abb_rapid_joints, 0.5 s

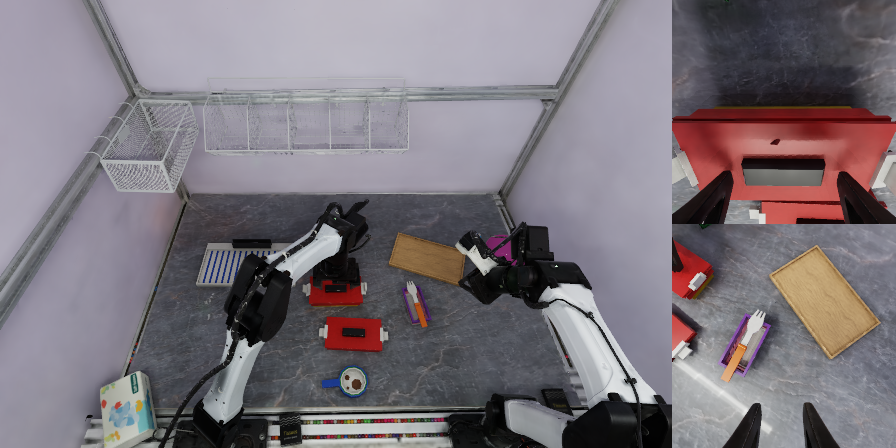R joints -4 68 60 -54 -20 -34, 287 -266 187, 47 32 -82, 56 -83 1, 29. L joints -37 128 108 -70 0 -36, 348 45 63, 0 -1 -100, -1 -100 1, 77. Camera -118 63 894, 64 -2 -77, -2 -100 1
T_ROB_R: MoveAbsJ [-3.9,68.2,59.6,-53.5,-20.3,-34.4], vmax, fine, tool0;
T_ROB_R: g_MoveTo 29.2;
T_ROB_L: MoveAbsJ [-36.7,127.8,108.4,-70.2,0.2,-36.2], vmax, fine, tool0;
T_ROB_L: g_MoveTo 77.3;

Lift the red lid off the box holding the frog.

T_ROB_R: g_MoveTo 30.3;
T_ROB_L: MoveAbsJ [-36.7,127.7,107.2,-69.0,0.2,-36.2], vmax, fine, tool0;
T_ROB_L: g_MoveTo 77.6;
